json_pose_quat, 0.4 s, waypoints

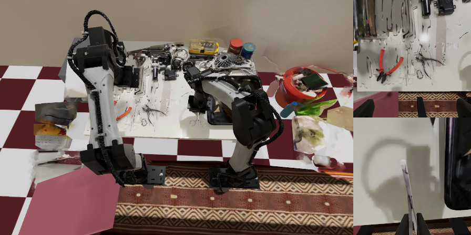R 274 -46 76, 0 1 -100, -12 -99 -1, 10. L 273 244 295, 44 0 -90, -1 -100 0, 94. Camera -165 26 846, 47 3 -88, 4 -100 -2
{"right": {"position": [0.274, -0.046, 0.076], "rotation": [0.004, -0.998, 0.058, 0.001], "gripper": 0.010}, "left": {"position": [0.273, 0.244, 0.295], "rotation": [0.001, 0.974, -0.006, 0.226], "gripper": 0.094}}

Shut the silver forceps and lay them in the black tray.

{"right": {"position": [0.271, -0.049, 0.067], "rotation": [0.000, -0.999, 0.046, 0.009], "gripper": 0.000}, "left": {"position": [0.273, 0.243, 0.295]}}
